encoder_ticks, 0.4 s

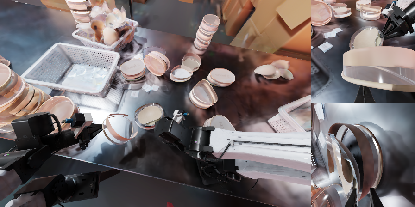R joints 62 83 31 -2 22 105, 204 -57 48, 58 30 -75, -55 -53 -64, 20. L joints 3 55 12 -7 60 44, 198 172 105, 37 -85 -38, -92 -40 1, 0. Camera 59 10 530, 47 -12 -87, -12 -99 7
2757,2994,2397,2026,2301,3244,20,2077,2669,2186,1973,2728,2543,0

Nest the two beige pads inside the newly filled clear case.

2764,2989,2369,2091,2323,3236,2,2077,2669,2186,1973,2728,2543,0
